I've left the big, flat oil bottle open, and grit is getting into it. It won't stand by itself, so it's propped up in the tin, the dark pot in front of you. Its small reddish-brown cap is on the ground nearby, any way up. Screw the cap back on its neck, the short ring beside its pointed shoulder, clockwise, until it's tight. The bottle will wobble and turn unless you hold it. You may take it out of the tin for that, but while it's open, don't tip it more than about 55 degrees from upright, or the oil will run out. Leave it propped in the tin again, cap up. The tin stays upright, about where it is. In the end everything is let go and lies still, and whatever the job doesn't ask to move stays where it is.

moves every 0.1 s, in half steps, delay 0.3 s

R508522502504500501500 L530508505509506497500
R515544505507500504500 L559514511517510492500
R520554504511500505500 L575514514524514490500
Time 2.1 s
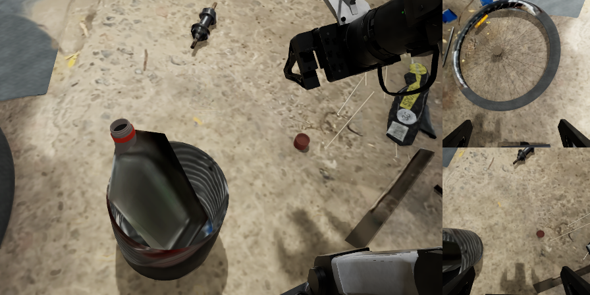C558 R548596350479587545590500543094 L388597279484588544593498538095

R520548510519498508492 L584500520534514489500
R516542517524496509492 L582498526537512488500
R513540519524496509495 L579500529536512485500
R512540522524496509495 L580500532538512484500
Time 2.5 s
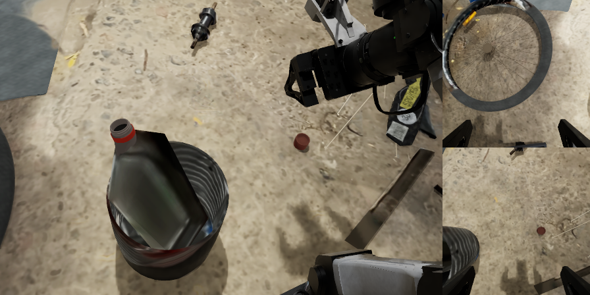C558 R551605349479587545591500541093 L397602279489587548595494532095

R512540522524494509500 L580500534538512484500
R512538522522494509500 L578498531537512486500
R512540522523494507500 L580494534538512484500
R512540522525494507500 L579494536538510484500
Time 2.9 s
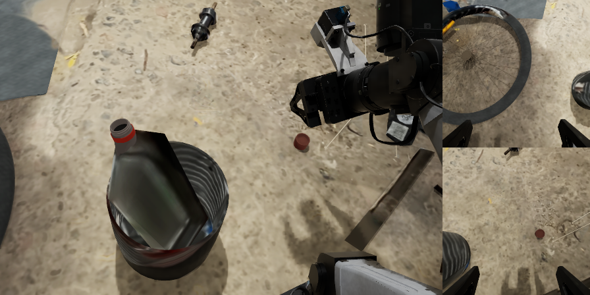C558 R556617349477583552592501540083 L412606281500579561596483521095

R511538520525494507500 L575494535536510484500
R513538520525494507492 L574490532538508484500
R514538523525492507492 L571488534540506485500
R513538520525494507495 L570488533538506484500
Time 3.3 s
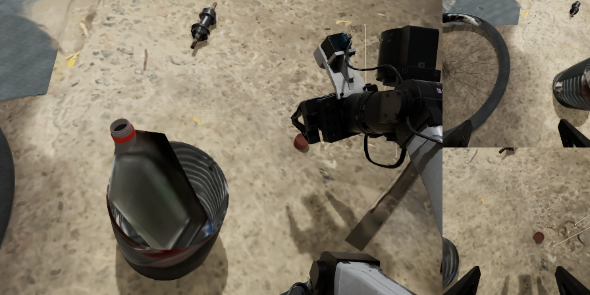C558 R559626350476579556592501539083 L424610283510571569596476510095

R513538520525494507495 L569486535541504483500
R513538520527492508495 L568484537541504483500
R514532523526492505500 L567482534541504483500
R514536523526492505495 L569476535541502481500
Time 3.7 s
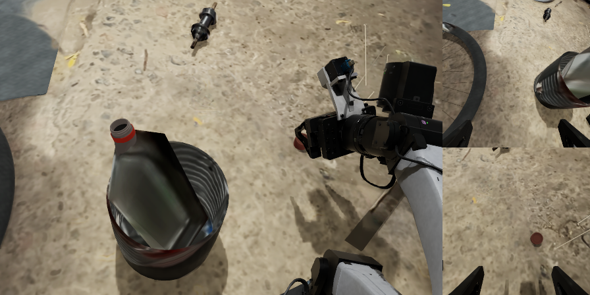C558 R563637351473574562593502538073 L440614285523559577595468496095

R512536522527492506495 L571472535544502479500
R513538520526492505500 L567472534542502479500
R515540521526492505500 L567470534544502479500
R516534523527492506500 L569466535544504478500
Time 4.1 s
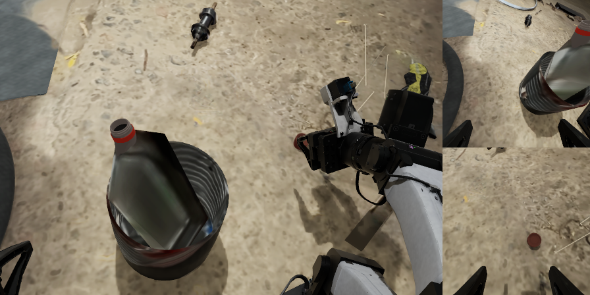C558 R567647352471569567593502537067 L453619287533548581592464484095

R516532523526494503500 L568468532542504477500
R508512521524492503500 L546462528533500480500
R506502523525492501492 L537454523533500480500
R506500521523492500492 L534448520533500480500
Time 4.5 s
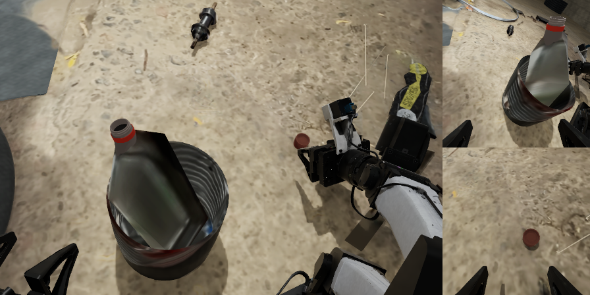C558 R570658352470564570593504536066 L465622289541535584588462472095

R505510512518494501495 L535460516528502481500
R503510509514494502500 L530470513523502484500
R502504509515494500500 L524468511521500485500
R501500511515494500500 L520466510521500485500
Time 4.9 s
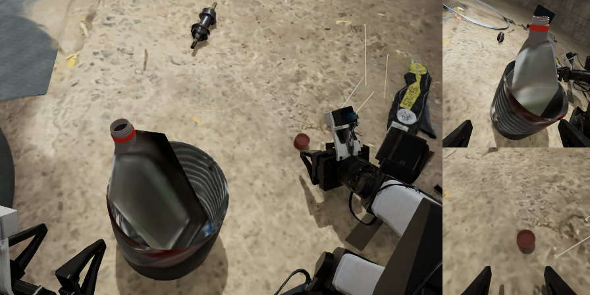C558 R571660354469559574593503537059 L471622291544526586586461468095

R500502506512496501500 L519468508519500487500
R501504504510496501500 L517474507518500489500
R501504504510496503500 L517476507515502490500
R501502504508496502500 L513476506515502490500
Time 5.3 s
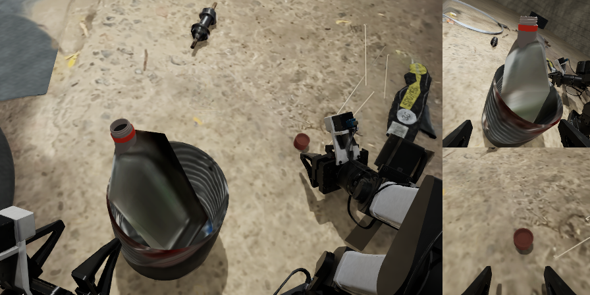C558 R572663355468557576593502538058 L475622293547520586584460464095

R497498503508496502500 L507474504513500491500
R495494503506494500500 L506476502510500493500
R494496500506494502500 L504476501510500495500
R494498498504496501500 L502482501507500496500
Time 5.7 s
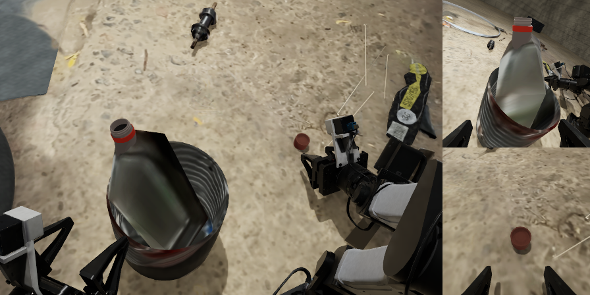C558 R573665355468555577593501537058 L477622293548515586582459461095

R494498498 L502484501507500496500
R494498498 L500486500507500498500
R496498499 L500488500
L500492500
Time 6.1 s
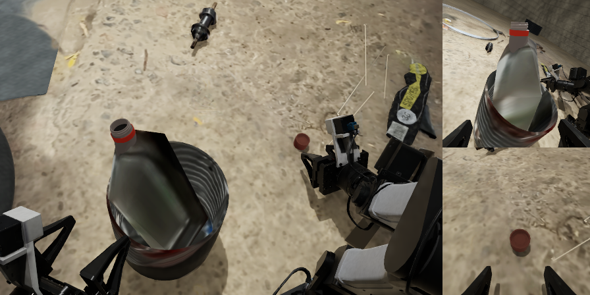C558 R573664356468553578592500538058 L478621293549513586582458460095

L500496500
hold
hold
hold
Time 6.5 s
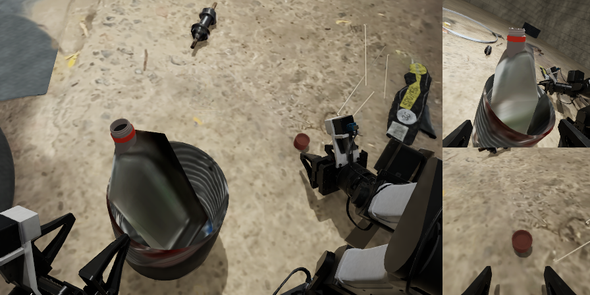C558 R573664355466553578592501539058 L478619294549510587581459459095

hold
R513492527505502497500
R523484555512506493500
R527480564515506492500
R518484574515508492500
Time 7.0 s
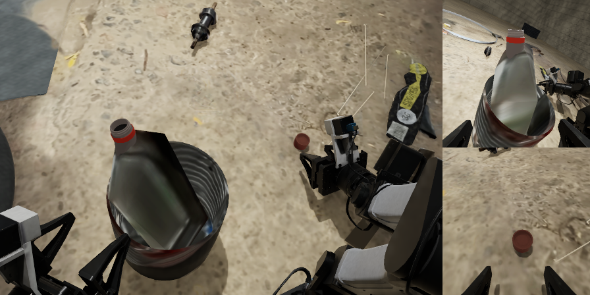C558 R573664355466553578592501539058 L478619294549510587581459459095

R503494576514508496500
R490512568507506498500
R491516558502506501500
R497508551504508499500
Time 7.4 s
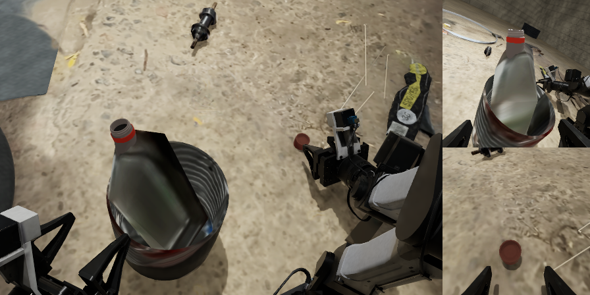C558 R574665362468550580592497539058 L478619294549510587581459459095

R502502544504508499500
R501504525502506501500
R501502511500504500500
R501502504
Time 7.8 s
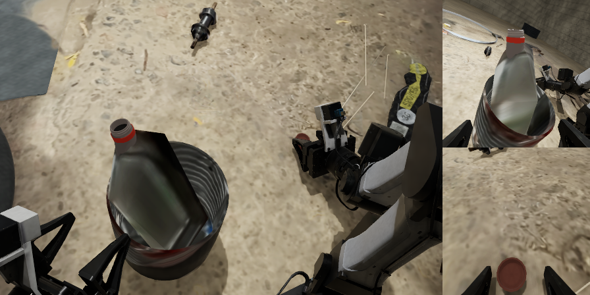C558 R571669368467551579592499539058 L478619294549510587581459459095

R498506499498502501500
R497510495495500503500
R495516488493500502500
R493516488493500502500
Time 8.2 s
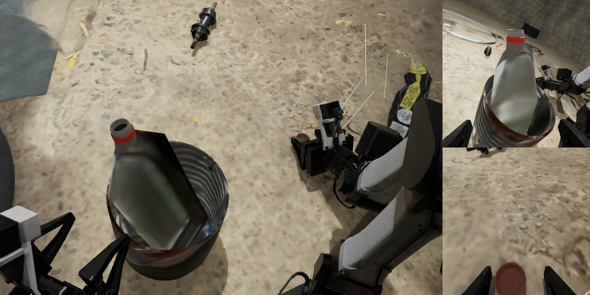C558 R571670369467551580592498539058 L478619294549510587581459459095

R493516490493498502500
R493512494493498502500
R495510496
R495510496
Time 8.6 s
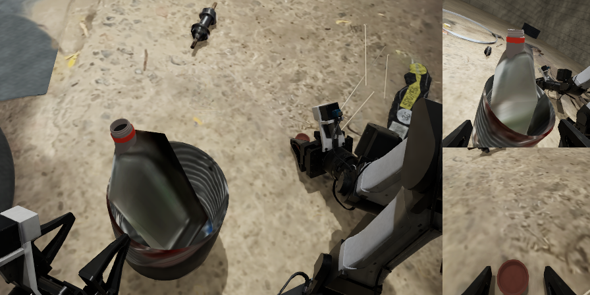C558 R571670368467551579592499539058 L478619294549510587581459459095

R496508499
R498506499
hold
hold
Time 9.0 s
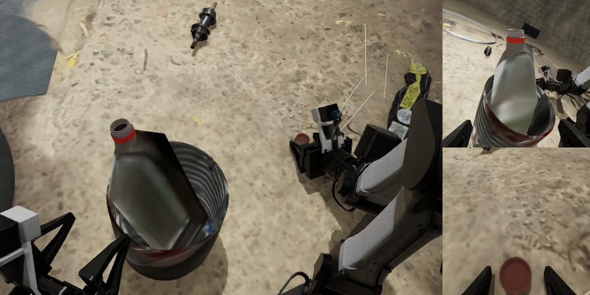C558 R570671367466552578592500539058 L478619294549510587582459459095

R501498504
R501498504
hold
hold
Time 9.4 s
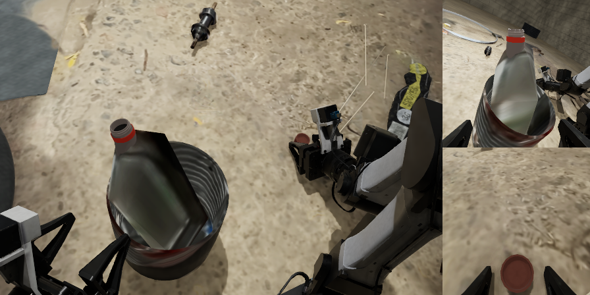C558 R570672367466553577592501539058 L478619294549510587582459459095

hold
R500498500502500501495
R500498500502502501495
R500498500502500501490
R500498500502500499490
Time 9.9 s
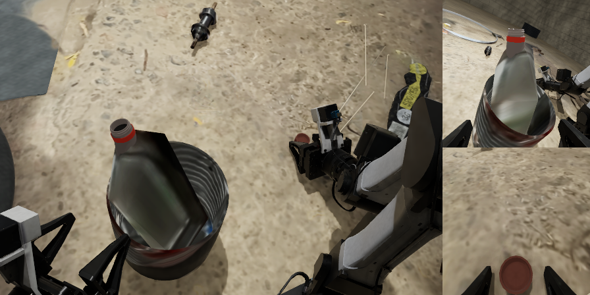C558 R570672367466553577592501539057 L478619294549510587582459459095

R500498500502500501490
R500498500502500501490
R500500500500502500490
R499500498500500500490
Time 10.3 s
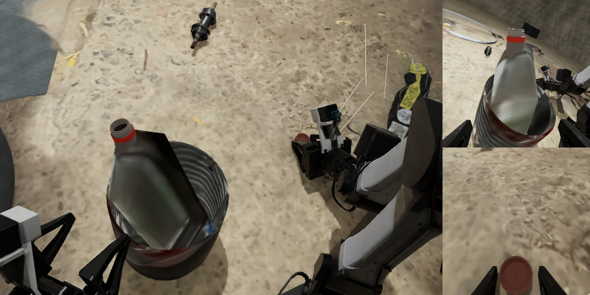C558 R570672367466553578592501539045 L478619294549510587582459459095

R501502498500500500490
R501502498498502499490
R499502498498500499490
R499502496498500499495
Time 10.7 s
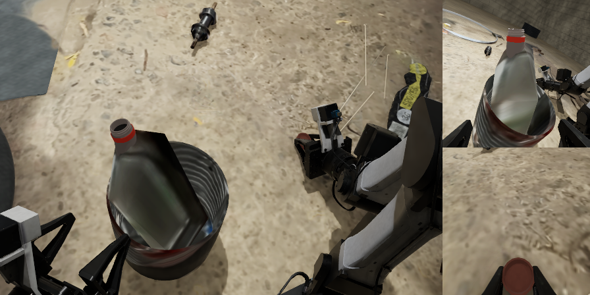C558 R570671368466552578592501540032 L478619294549510587582459459095

R501502496498502499495
R501502498498502499495
R501502498498502499505
R501502498
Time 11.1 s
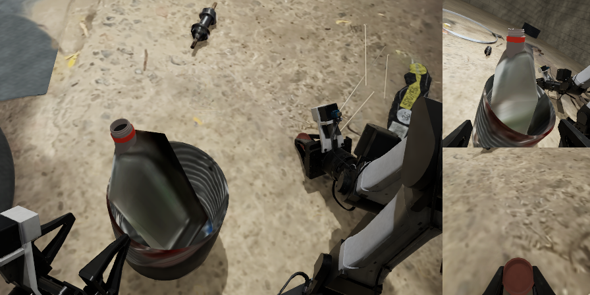C558 R570671368466552578592500540031 L478619294549510587582459459095

hold
hold
hold
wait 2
R498502491484500497500
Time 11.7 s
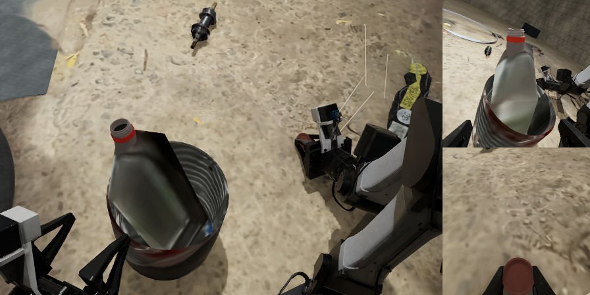C558 R570671367467553578592500539031 L478619294549510587582459459095

R499500483468502495500
R496490478455500489500
R498484479451500483500
R497492474444498479500
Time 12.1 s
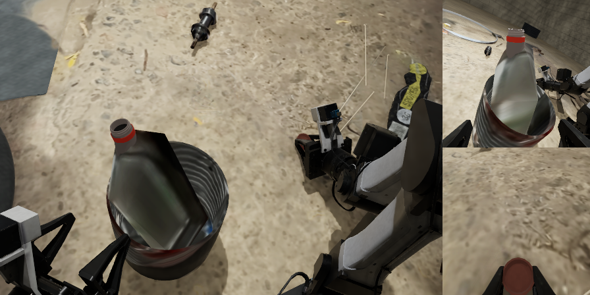C558 R570671366468557576593502538031 L478619294549510587582459459095

R498508466438498478500
R501516461434498476500
R503512461436498475500
R505510468436500475500
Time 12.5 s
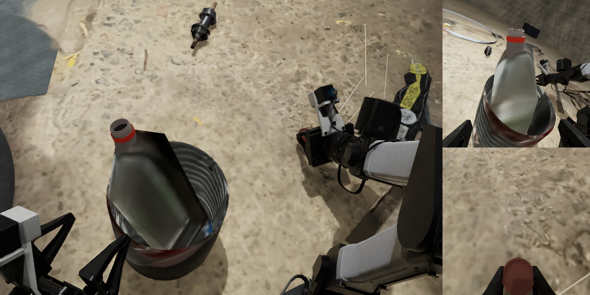C558 R569666367474574562593501538031 L478619294549510587582459459095

R507512471438502476500
R506508473438502476500
R506502473440504476500
R503496474442502477500
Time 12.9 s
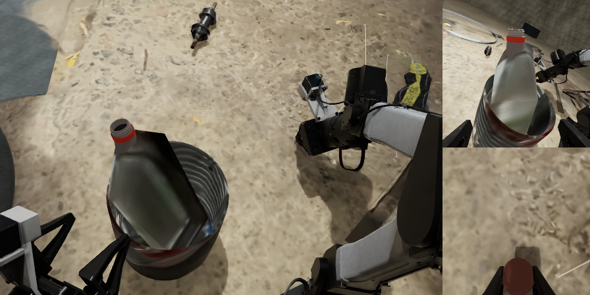C558 R569666365482589542592500538031 L478619294549510587582459459095

R503494474444502477500
R504494472442502477500
R505494470442502477500
R503492470440502476500
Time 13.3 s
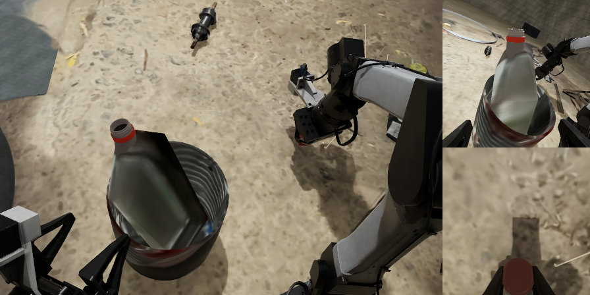C558 R568665365495599515592499539031 L478619294549510587582459459095

R503490468440502476500
R502490473442502477500
R503490476442502477500
R501500482452500480500
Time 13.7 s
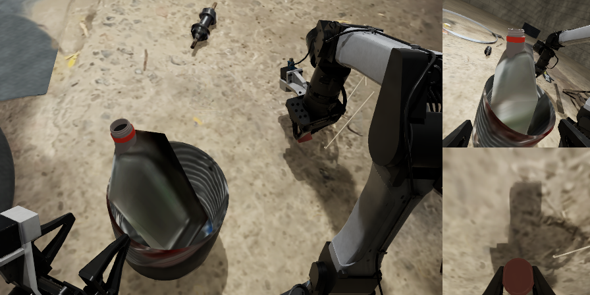C558 R568665365506599490592498539031 L478619294549510587582459459095

R500510485461500484500
R500516485470500489500
R501518490478500491500
R502512492485500495500
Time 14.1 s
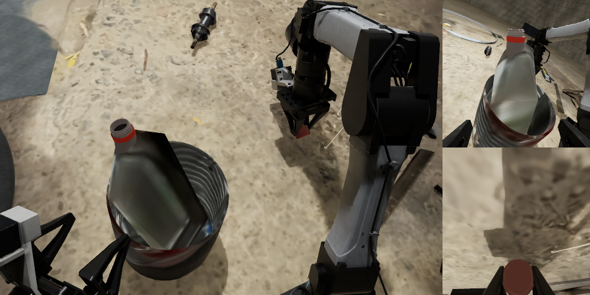C558 R567665367515595473592497540031 L478619294549510587582459459095

R503512488487500496500
R501514488490500497500
R501518488490500499500
R502522486490500499500
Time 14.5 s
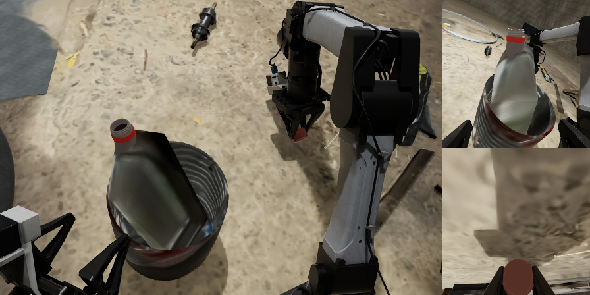C558 R567668367518593467592497540031 L478619294549510587582459459095

R502528486490500499500
R501526484489500503500
R503520484488502507500
R502516486488502507500
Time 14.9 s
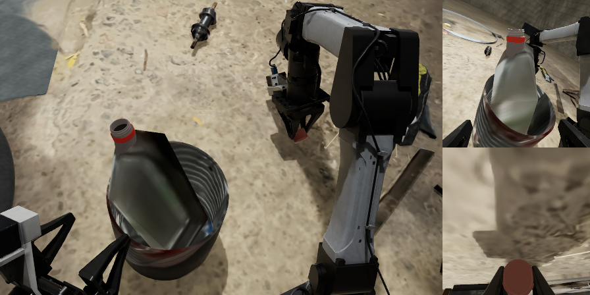C558 R567669367518592467592496540031 L478619294549510587582459459095

R500514487490500505500
R500514487490500505500
R500512487490500505500
R500512487490500505500
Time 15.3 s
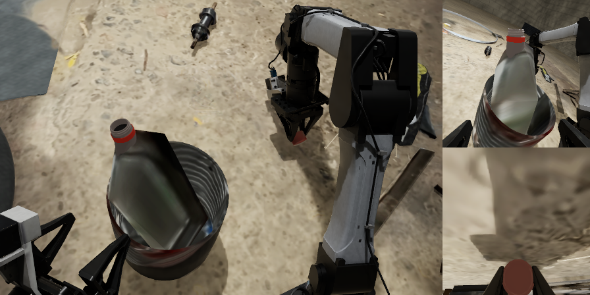C558 R566670366518592466592497540031 L478619294549510587582459459095

R501510488491500503500
R503506490493500502500
R502500492
R502496494
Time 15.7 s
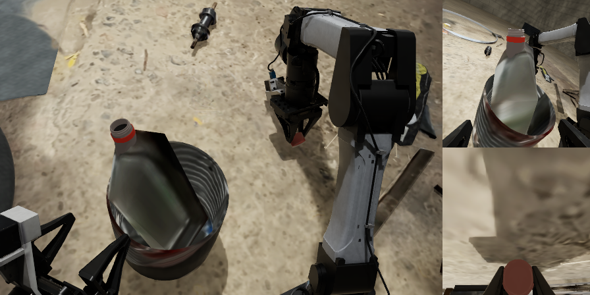C558 R566672366516592464592499540031 L478619294549510587582459459095

R502496494
R501496496
hold
hold
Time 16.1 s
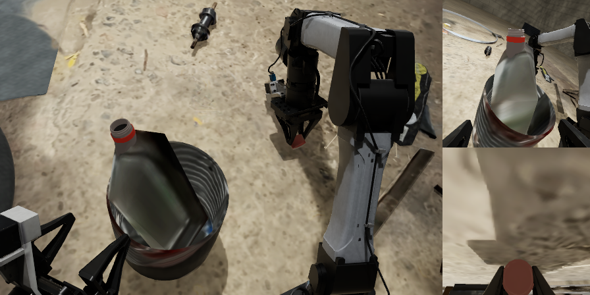C558 R566672365516591463592500540031 L478619294549510587582459459095

hold
hold
hold
R499500502500500500526
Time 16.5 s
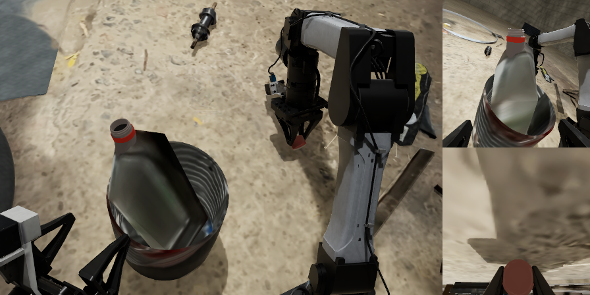C558 R566672365516591462592501540031 L478619294549510587582459459095

R499500502500500500526
R499494504502500501516
R498490508
R496478513515498505500
R496466520527498508500
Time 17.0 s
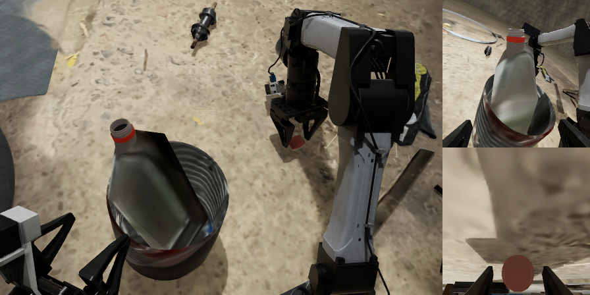C558 R567672365516591461592501540055 L478619294549510587582459459095

R498456522542498514500
R498444529553498518500
R499446533561498520500
R498456537565498521500
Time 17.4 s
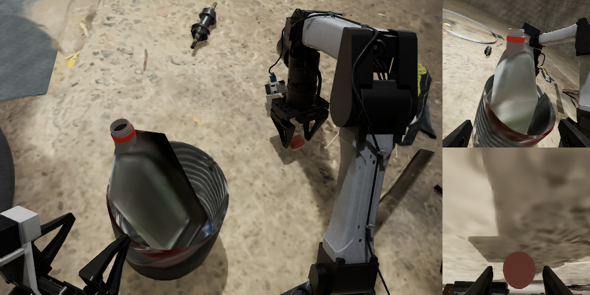C558 R567670363514593465592501540055 L478619294549510587582459459095

R496474536566496524500
R495482538568496524500
R496484541570496523500
R495480544570494523500
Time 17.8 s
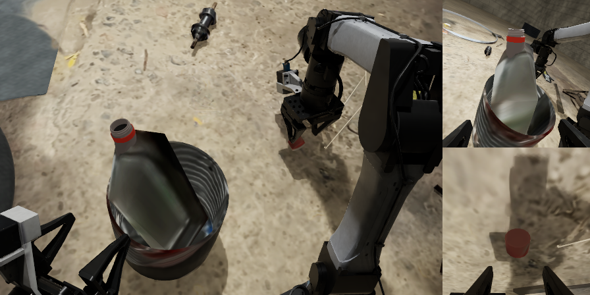C558 R567663362506599485592500540055 L478619294549510587582459459095

R495474546572494523500
R494472548573494521500
R495470544573494521500
R495466546573494521500
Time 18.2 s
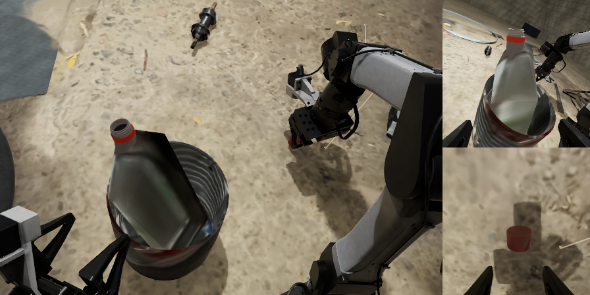C558 R568663360495599509592501539055 L478619294549510587582459459095

R497462547575492522500
R497458547577492521500
R497454545578492519500
R497448545578490519500
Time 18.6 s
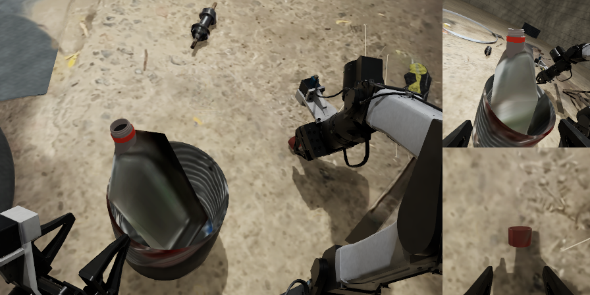C558 R569663357483592535592502539055 L478619294549510587582459459095

R500446544578490517500
R501444538579490515500
R499456531565492513500
R499462531553494509500
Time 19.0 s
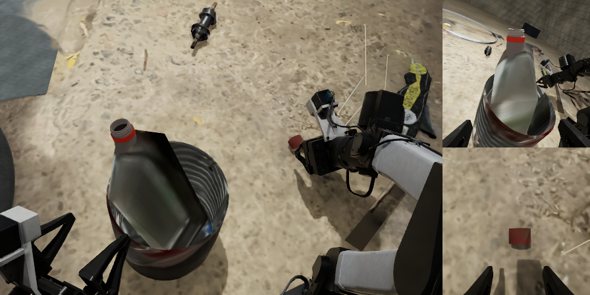C558 R570664356475580554592502538055 L478619294549510587582459459095

R499464533544494505500
R500470529537496502500
R501476523529498502500
R502478521525498501500
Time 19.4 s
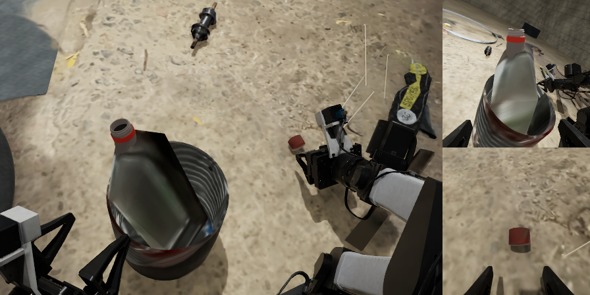C558 R570664355469566568592503538055 L478619294549510587582459459095

R501480517520500502500
R501478517518500501500
R502478515517498499500
R502480515515498498500
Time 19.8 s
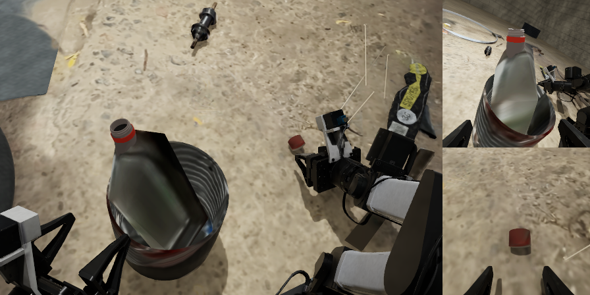C558 R570666355468562572592503539055 L478619294549510587582459459095

R500482515515498498500
R500482515515498498500
R500480515515498498500
R501476517516498496500
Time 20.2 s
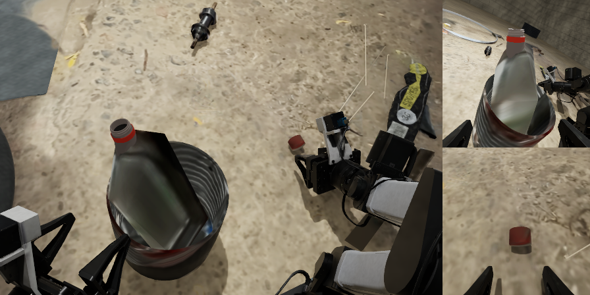C558 R570666354467562572592504539055 L478619294549510587582459459095

R501476519516498496500
R501476519516498496500
R501476517515498498500
R502480515513498498500
R501484511511498499500
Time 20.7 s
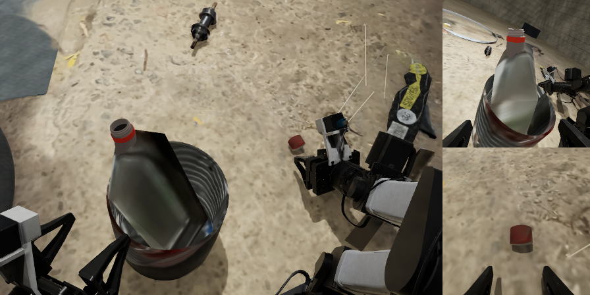C558 R570666354467562572592504539055 L478619294549510587582459459095

R502488509507500498500
R501494504
hold
hold
